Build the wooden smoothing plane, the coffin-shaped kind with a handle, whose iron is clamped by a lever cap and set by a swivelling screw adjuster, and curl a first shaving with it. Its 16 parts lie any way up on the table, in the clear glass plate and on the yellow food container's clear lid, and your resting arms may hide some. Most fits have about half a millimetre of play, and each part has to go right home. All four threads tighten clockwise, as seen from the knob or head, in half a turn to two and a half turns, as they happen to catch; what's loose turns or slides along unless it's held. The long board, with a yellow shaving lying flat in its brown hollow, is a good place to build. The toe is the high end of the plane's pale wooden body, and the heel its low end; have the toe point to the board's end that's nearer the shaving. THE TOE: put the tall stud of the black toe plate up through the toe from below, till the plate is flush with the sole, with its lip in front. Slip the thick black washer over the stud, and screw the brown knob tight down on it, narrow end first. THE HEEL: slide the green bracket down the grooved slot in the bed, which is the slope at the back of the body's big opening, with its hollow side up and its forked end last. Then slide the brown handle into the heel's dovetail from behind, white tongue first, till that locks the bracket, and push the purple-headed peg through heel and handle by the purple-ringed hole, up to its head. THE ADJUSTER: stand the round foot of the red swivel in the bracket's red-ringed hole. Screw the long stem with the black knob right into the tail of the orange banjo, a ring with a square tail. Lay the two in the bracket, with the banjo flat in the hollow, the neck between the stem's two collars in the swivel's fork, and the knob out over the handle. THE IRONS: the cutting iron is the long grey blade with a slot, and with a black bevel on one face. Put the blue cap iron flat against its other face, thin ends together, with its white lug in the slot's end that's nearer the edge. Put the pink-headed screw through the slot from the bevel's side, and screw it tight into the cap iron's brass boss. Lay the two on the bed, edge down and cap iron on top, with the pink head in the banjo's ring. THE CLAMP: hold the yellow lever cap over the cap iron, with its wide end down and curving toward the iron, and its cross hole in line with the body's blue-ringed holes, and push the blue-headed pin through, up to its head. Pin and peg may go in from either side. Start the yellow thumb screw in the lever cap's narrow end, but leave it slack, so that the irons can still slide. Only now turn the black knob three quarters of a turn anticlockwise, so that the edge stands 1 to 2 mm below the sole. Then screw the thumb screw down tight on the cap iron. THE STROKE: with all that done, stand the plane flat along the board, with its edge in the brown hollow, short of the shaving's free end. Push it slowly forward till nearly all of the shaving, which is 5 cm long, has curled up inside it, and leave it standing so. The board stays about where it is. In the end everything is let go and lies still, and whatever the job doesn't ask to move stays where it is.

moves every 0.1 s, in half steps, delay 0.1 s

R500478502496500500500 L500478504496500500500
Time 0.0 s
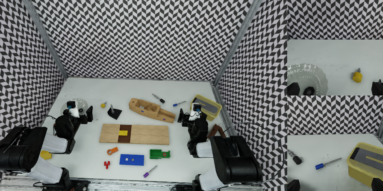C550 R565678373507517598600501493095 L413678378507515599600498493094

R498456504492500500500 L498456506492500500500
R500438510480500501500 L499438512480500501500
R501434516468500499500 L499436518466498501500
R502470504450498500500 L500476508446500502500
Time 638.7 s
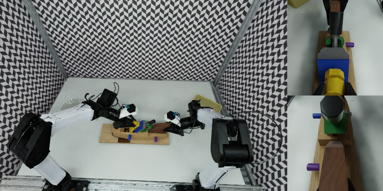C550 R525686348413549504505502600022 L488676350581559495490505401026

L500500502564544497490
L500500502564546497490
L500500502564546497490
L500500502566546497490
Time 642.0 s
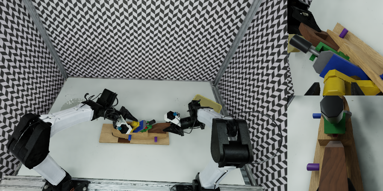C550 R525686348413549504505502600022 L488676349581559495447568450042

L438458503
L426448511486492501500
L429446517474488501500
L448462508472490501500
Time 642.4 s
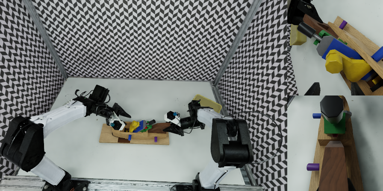C550 R525686348413549504505502600022 L477669353580560499450567445042

L458476504464488500500
L464492502458486500500
L470494503460486500500
L472496507460484500500
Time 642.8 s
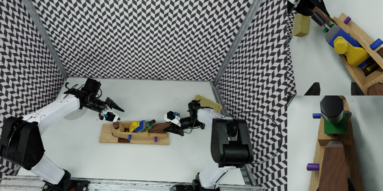C550 R525686348413549504505502600022 L470665357580560499454560435042

L478498503462486500500
L482498505464486500500
L484500505466488498500
L488500503470488497500
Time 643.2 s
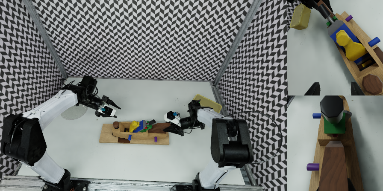C550 R525686348413549504505502600022 L467664359580560498459552425042

L488500503470490497500
L490498504472490497500
L488498507472490497500
L492500502476492497500
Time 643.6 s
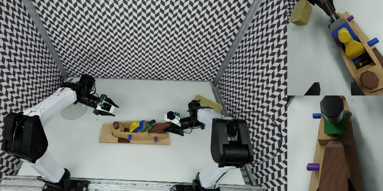C550 R525686348413549504505502600022 L465663360580560497463546419042

L496502498480494497500
L502502496484496497500
L502502498486498497500
L502502498486498497500
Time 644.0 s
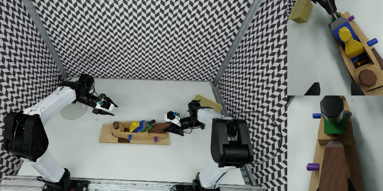C550 R525686348413549504505502600022 L464663360580560497464543417042

L502502498488498497500
L502502498490498496500
L502500498494498498500
hold
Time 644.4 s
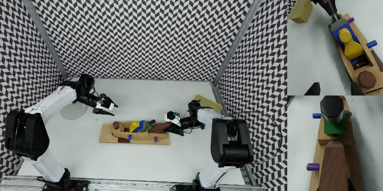C550 R525686348413549504505502600022 L464663360581559495465540415042

hold
hold
hold
R496500500
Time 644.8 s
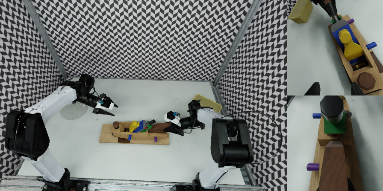C550 R525686348413549504505502600022 L464663360581559495466539415042

R492500500
R490500500
R486500501
R484500501
R482500501
R484500501
R484500501
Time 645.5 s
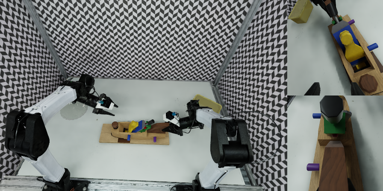C550 R523686348413549503505502600022 L464663360581559495466539415042

R482500501
R482500501
R482500501
R484500501
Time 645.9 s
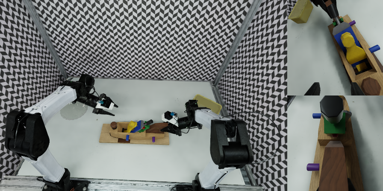C550 R521686348413549503504502600022 L464663360581559495466539415042

R484500501
R484500503
R482500503
R482500503
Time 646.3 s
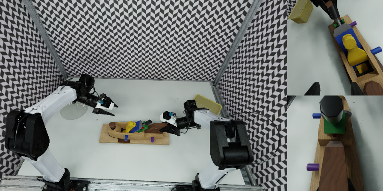C550 R520686348413549503504502600022 L464663360581559495466539415042

R484500503
R484500503
R484500503
R484500503
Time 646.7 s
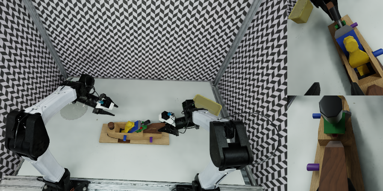C550 R518686347413549503504502600022 L464663360581559495466539415042

R482500503
R482500505
R482500503
R484500503
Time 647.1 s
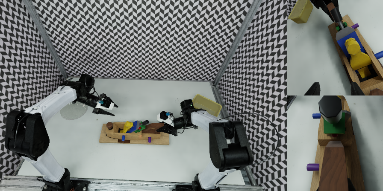C550 R516686347413549503504502600022 L464663360581559495466539415042

R484500503
R484500503
R482500505
R482500505
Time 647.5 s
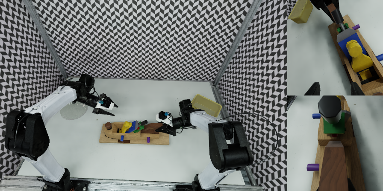C550 R514686347413549502504503600022 L464663360581559495466539415042

R484500505
R484500505
R488500505
R490500504
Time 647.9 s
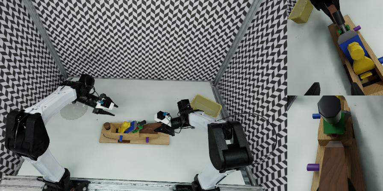C550 R513686347413549502504503600022 L464663360581559495466539415042

R492500504
R494500504
R494500504
R494500504
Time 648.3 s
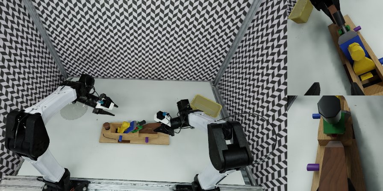C550 R512686347413549502504503600022 L464663360581559495466539415042

R494500504
R496500504
R498500504
R498500504
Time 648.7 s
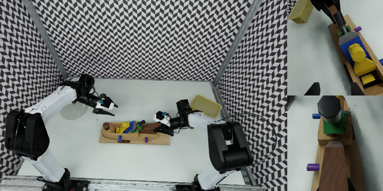C550 R512686347413549503505503600022 L464663360581559495466539415042

R498500504
R498500504
R498500504
R502500504
R506498504
R506498504
R506498504
R506498504500502500525
R506498504500502500525
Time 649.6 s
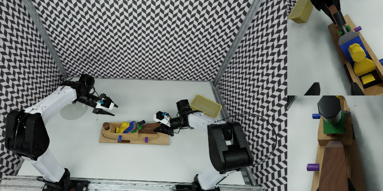C550 R512686347413549503505503600024 L464663360581559495466539415042

R506498504500502500521
R508498506
R508498506
R506498506
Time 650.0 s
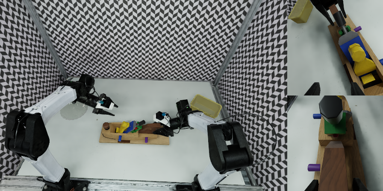C550 R512686347413549502504503600046 L464663360581559495466539415042

R522484503
R540470502
R552456504
R554444502506498502500
